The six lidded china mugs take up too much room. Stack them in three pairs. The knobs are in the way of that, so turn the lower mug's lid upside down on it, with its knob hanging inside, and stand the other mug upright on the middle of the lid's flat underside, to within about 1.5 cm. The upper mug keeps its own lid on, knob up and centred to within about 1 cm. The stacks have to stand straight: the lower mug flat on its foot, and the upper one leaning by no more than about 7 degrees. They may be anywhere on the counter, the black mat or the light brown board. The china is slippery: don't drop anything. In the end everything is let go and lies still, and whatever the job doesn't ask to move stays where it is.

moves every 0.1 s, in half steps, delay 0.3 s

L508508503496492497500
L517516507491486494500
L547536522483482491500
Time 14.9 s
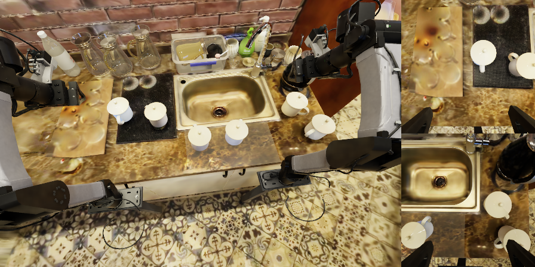C562 R588615363493589545599500514092 L393611336493587549599501512092

L573552535476480488500
L602570546468482486480
L614578548464480488480
L621580549465480490472
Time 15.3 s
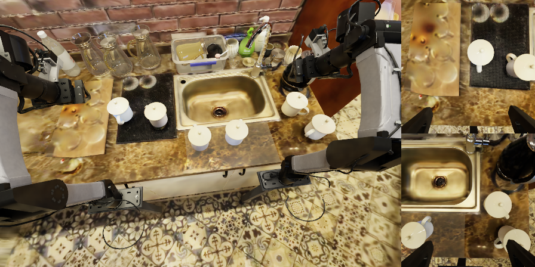C562 R588615363493589545599500514092 L400614340495590544599498514092

L626572548467482492483
L624570548472482495474
L623572550474484498482
L608576543480486499482
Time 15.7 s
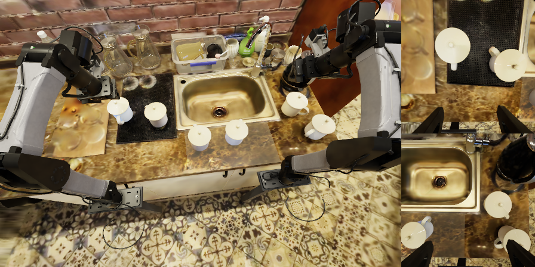C562 R588615363493589545599500514092 L421629350500597525599496516056

L594574541484490501491
L559560522489494502495
L536544514493498503500
L513522504
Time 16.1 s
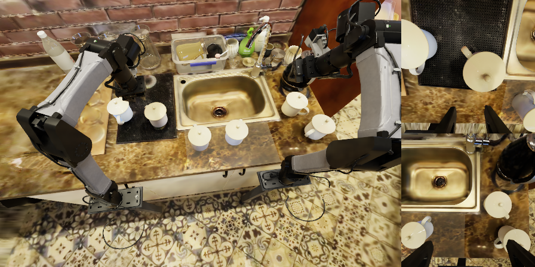C562 R588615363493589545599500514092 L441642358500599512598497519031

L504514499
L503514496
L501514494493498503500
L501514494493498503500
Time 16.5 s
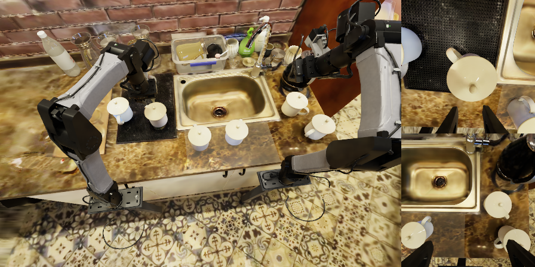C562 R588615363493589545599500514092 L445646360501599511598497520031

L501514494493500503500
L501510494495500503500
L501506494
L499502494
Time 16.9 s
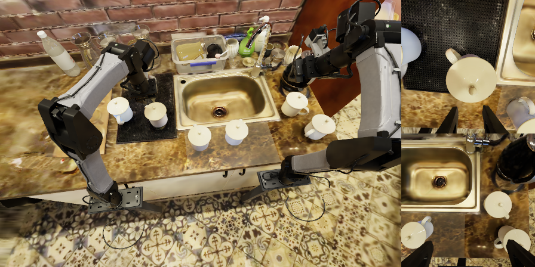C562 R588615363493589545599500514092 L445647361500599510598498520031

L497502495
L496500497
L496500497
L496500497
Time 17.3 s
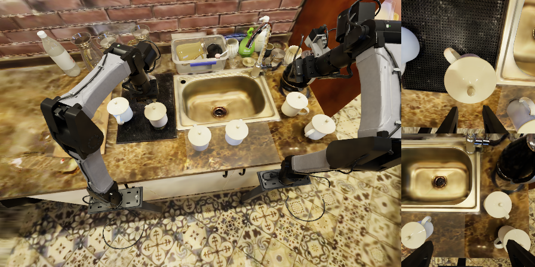C562 R588615363493589545599500514092 L445648360500600510598498520031

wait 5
R478496508507504509500 L505514507502500498500
R459494515513510520500 L509528516507500497500
R410496515522510536500 L511540516507500497500
R370490510530508552500 L513542520511500496500
R334480500536502563488 L511536518509500495500
R318472499538500572488 L510532514509500495500
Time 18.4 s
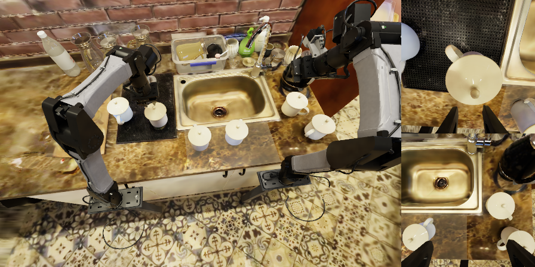C562 R584618364490588546599505512092 L445653359498600507598500520031

R308470495537498577481 L510512514509500495500
R306466495535496581488 L508502512507500497500
R308456493534494585482 L508498512507500497500
R310446494533494589487 L507498509507500497500
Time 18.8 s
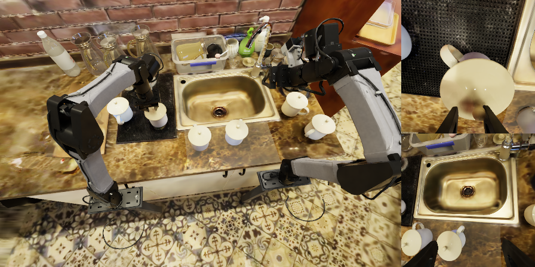C562 R556622360466576555594528519075 L445659358498600506598501520031

R315438491533494591481 L507498509507500497492
R320430487533496593487 L507496509507500497492
R326432486527496590480 L505498509505500497488
R328446485522496587486 L501498508505498497492
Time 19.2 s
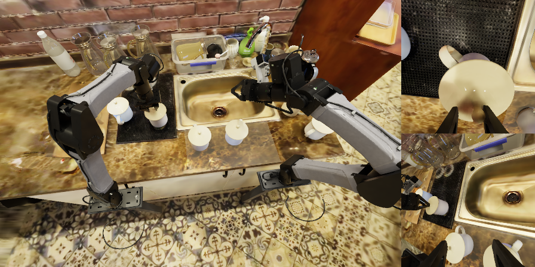C562 R524626354437556554577556532051 L445659359498600506598501520027

R345476494515496567491 L499496506504498499489
R361498496510496550500 L499496504504498499493
R401504511505500529500 L497498504502500500488
R432508517502502514500 L498498502502500500488
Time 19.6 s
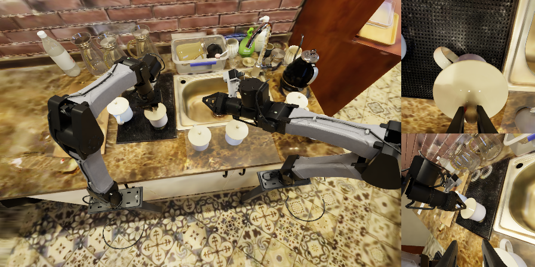C562 R496631347419532550554574540031 L447659359499600508598499519013

R462482518504504513500 L502482498498498498489
R475456514507504515500 L507466495497496493490
R482440511509504518500 L541432511510488465490
R484442509509504516500 L573400525525482437490
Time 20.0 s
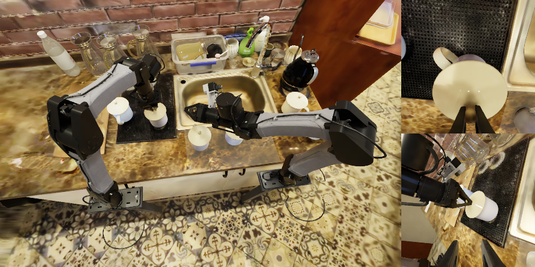C562 R484642348418533547552576539030 L446659359499600508598499519012

R485446507507504515500 L599366525537476405490
R485448507507502515500 L614336524551472383490
R487456506506502513500 L600348507544476388490
R493472505505502509500 L589366501538484399490
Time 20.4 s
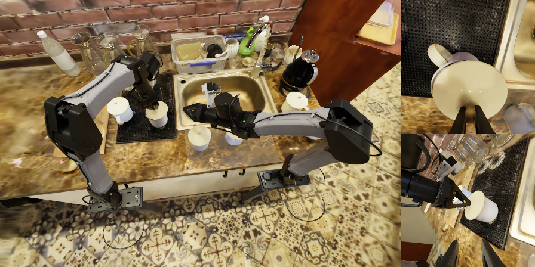C562 R483641348418531548551576539030 L452653360515598514595482527012

R498488502 L563408499527492427490
L538440492518498452490
L526446502516502468490
L523444510516504476490
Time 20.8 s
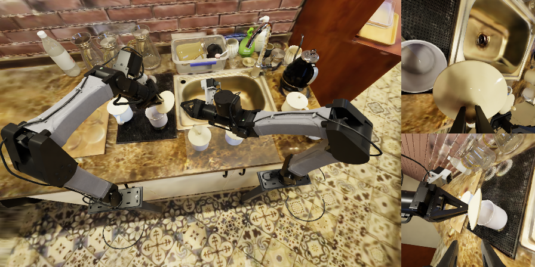C562 R481635349416524549547578541030 L461641356549581532574442534012

L524442516518506481490
L522444514517506483490
L520446512517508483490
L520446512517508483490
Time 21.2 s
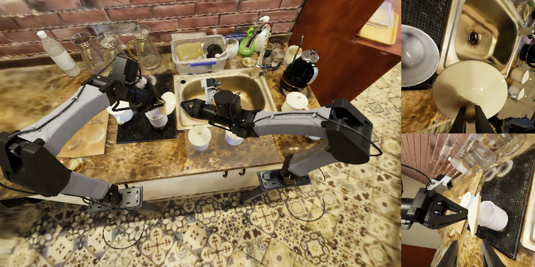C562 R481635349417524550547578541030 L461642354553578533569437536012

L519450509515506484490
L513462508512506490490
L507476507507504493490
L503484507
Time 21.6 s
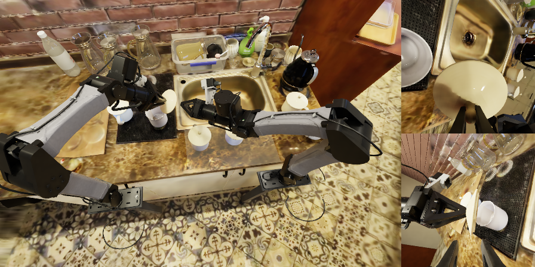C562 R481635349417524550547578541030 L463638355557574535567433532012

L501488506
L501492504
hold
hold
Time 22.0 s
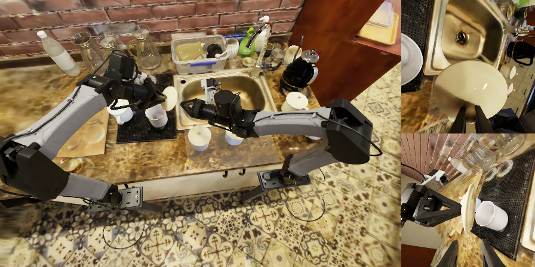C562 R481635349417524550547578541030 L464635356560571536564430530012

hold
R489500506500498498500
R477496514501498496500
R464492522
R459498527
R463512524499498494500
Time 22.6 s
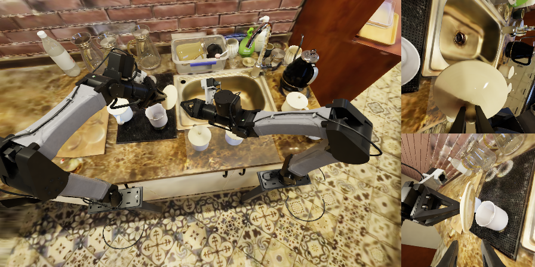C562 R480633350416523550546578542030 L464635356561571537564429529012

R470522519499498492500
R483526513497498491500
R493520507499498494500
R497516504499498494500
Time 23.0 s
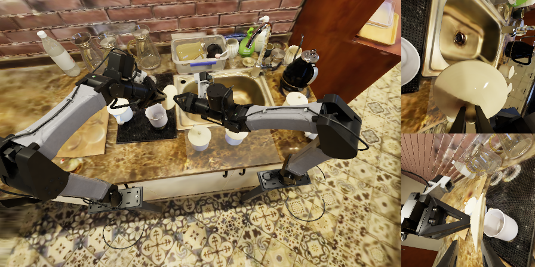C562 R474631354416522550545579542030 L464635356561571537565429529012

R497514504
R497514504499498494492
R499514504499498494492
R499514504499498494489
R500514502501498496493
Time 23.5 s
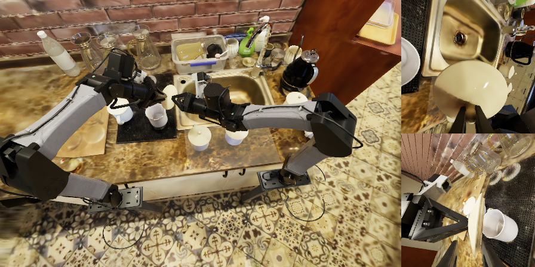C562 R473632354416523550546578542026 L464635356561571537565429529012

R498508500501498496490
R500502500500498498494
R500500498500500500494
hold
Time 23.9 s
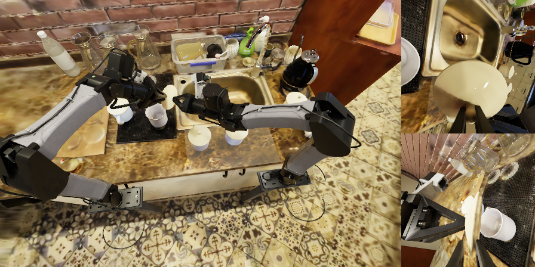C562 R473634354417525550548577542013 L464635356561571537565429529012

R500498500500500502492
R500496500502500502494
R500496500502500502495
R498496498502500502495
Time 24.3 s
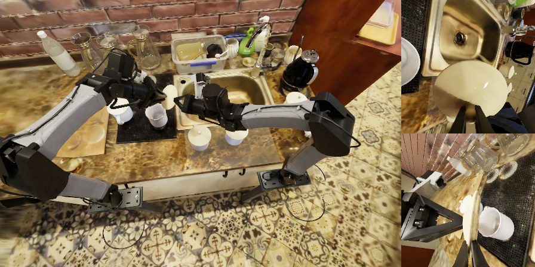C562 R473634354417526550549577541005 L464635356561571537565429529012

R500496500502500502495
R500496500
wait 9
L500502500500498502514
hold
L500502500498498502517
L500502498498500500506
L487498482493502503500
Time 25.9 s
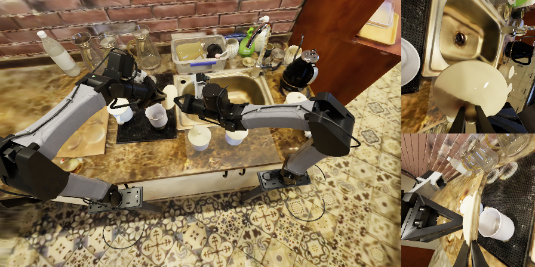C562 R473634354417525550548577542005 L464634356560571538565430529024

R502504500 L472494465491506507500
R502504500 L440488459499510518500
R502504500 L411478460509512528500
R503512505518502481495 L370504465520514550500
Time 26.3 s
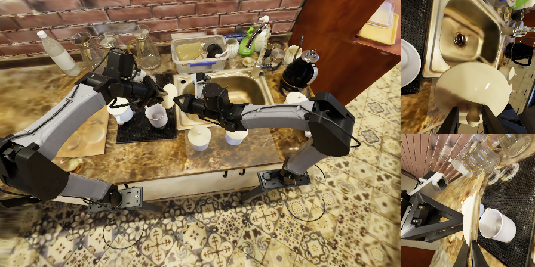C562 R473633354417524550547577542005 L463634356559572537566431530029

R506520513537504464495 L336542472527512570500
R499526516563504438495 L326580474522514583500
R493532517583502417495 L328604472517514588500
R476528510596498403495 L333608479513516588506
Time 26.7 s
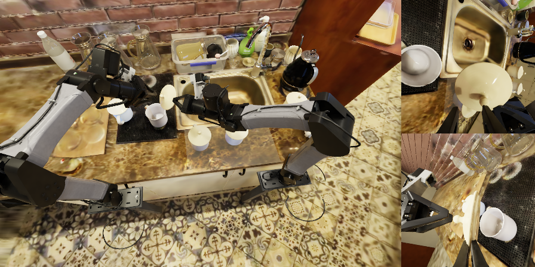C562 R473633354417524550549572548005 L447631354547577544578440521030

R470514509605496396495 L334602486514514586505
R468504511607496395495 L352592497514512573500
R470502511608496393495 L370586500513510563500
R472504511604498390495 L413576497505506541500
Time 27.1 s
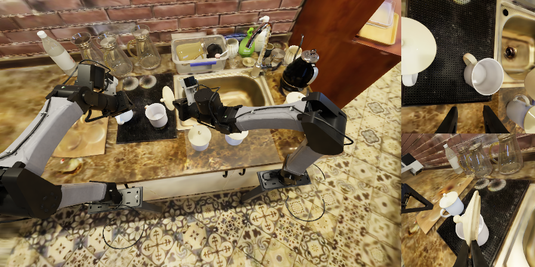C562 R470639355426532559566523571005 L421648350516588546596475515034

R472504509602500390495 L449568491498502522500
R470502507599500387495 L476540496498502510500
R471500505599502387495 L486528498
R469498505594502390495 L490522496
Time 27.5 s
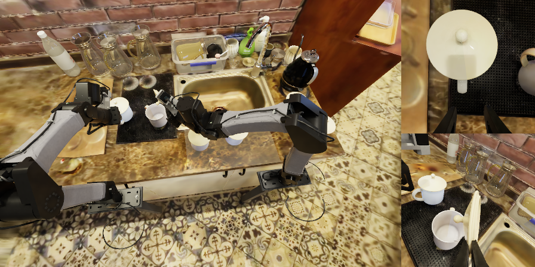C562 R463641355437531571555454569005 L406661348496589546599497513034

R467498502589504396495 L493522493
R464508500573506417495 L493522493
R464520496560506437495 L493522491
R476536496532506465495 L493520491
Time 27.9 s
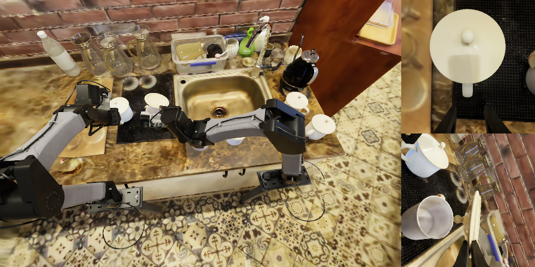C562 R457645354449527582512408538005 L405662349496588547599498513034

R488546498513506486495 L495512493
R496522501502506500495 L498506498
R498500502501506506495
R500492502501506506495
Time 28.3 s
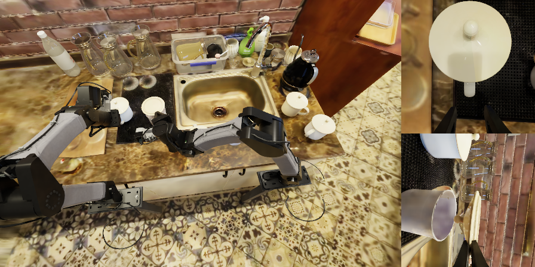C562 R453653352454523586485403518005 L404664347495589545599499513034

R500496502501506504495
R502498500500506502495
R502500500500506502495
hold
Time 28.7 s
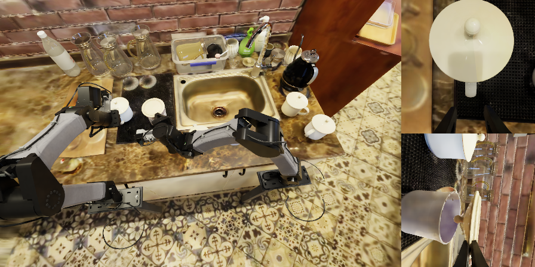C562 R452653353453521586487402517005 L404665348495589545599500513034

hold
hold
R496498499
R496496499
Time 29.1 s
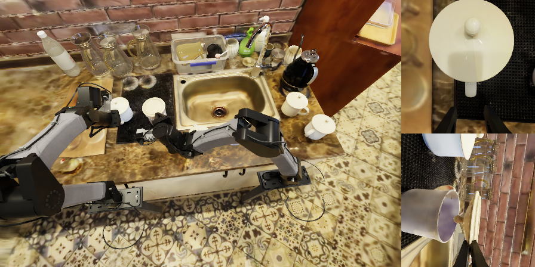C562 R453654353455521587488402517005 L404665348495589545599500513034

hold
hold
hold
hold
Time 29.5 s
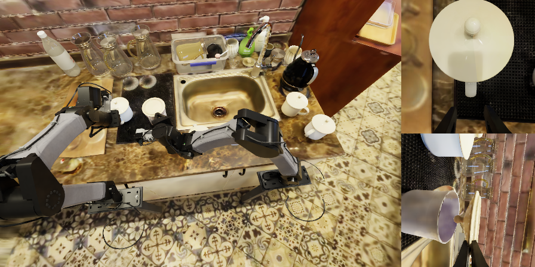C562 R452653353455520587490402517005 L404665348495589545599500513034

R498516502 L500504510504500501500
R495526503 L500506522508500501500
R495534505 L499518532508500501500
R497536506 L499524538510500500500
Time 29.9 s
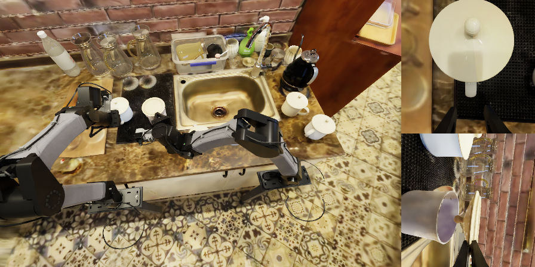C562 R452653353455521587489402518005 L404665348495589545599500513034

R497524506 L498532534508500499500
R497514506501500506495 L499534530506500499500
R499508506501500508495 L500528524504500501500
R499508504501500508495 L499522520502500500500
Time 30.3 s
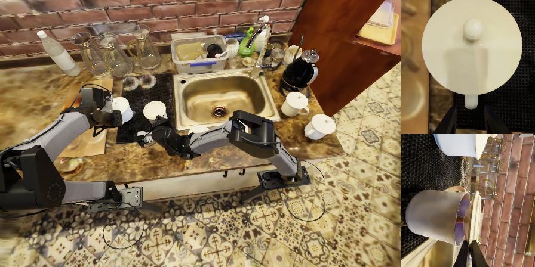C562 R452660353456523587485403519005 L404670351494589546599500513034

R499510504501500508495 L500510512
R501514504501500506495 L501502506502500500500
R501512504 L501498504502500500491
R503512505 L501498504502500500491
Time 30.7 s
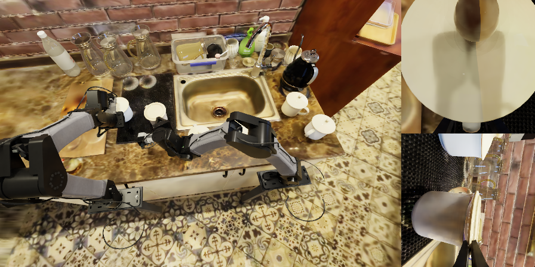C562 R452662353456523587486403519005 L404675353494589545599500513034

R504510503 L501498504502500500489
R504510503 L501496504502500500494
R506510503 L502498502502500500493
R504510503 L500498502500500500495
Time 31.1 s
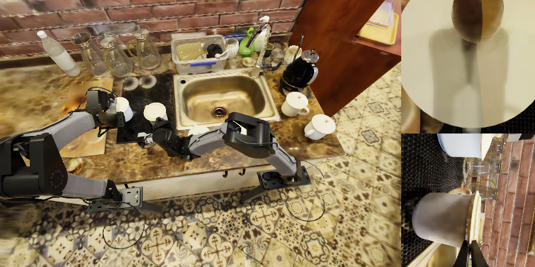C562 R451663353456522587488402518005 L404675353494589545599500513024

R506510503 L500498502500498500492
R506510503 L500498502500498500494
R506510501498498498514 L500498502500500500484
R504510501 L500498502500498500485
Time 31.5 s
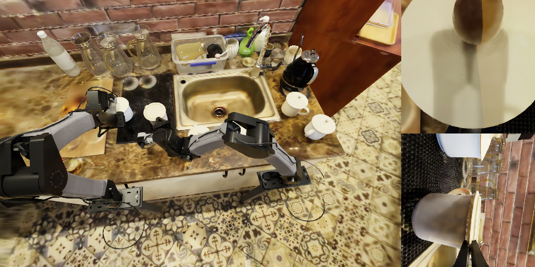C562 R451663353456521587489402518005 L404675353494589545599500513016

R504508499499498496511 L499494496498500500485
R507516497498498489500 L500490490494500499490
R518518481496500487500 L500480490
R530522467494502485500 L501468492
